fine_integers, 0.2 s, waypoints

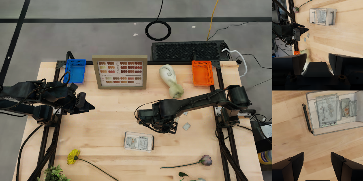R -55 -81 108, -6 13 -99, 28 95 11, 46. L -12 203 255, -4 -75 -66, 2 66 -75, 45. Camera -275 -10 1047, 40 2 -91, 1 -100 -1
-5469,-8071,10771,-4236,-30318,-1874,4566,-1192,20332,25513,-559,-28388,12896,4524

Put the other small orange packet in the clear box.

-3832,-10970,10659,-4330,-30202,-1873,4558,-1225,20252,25496,-512,-28413,12896,4546
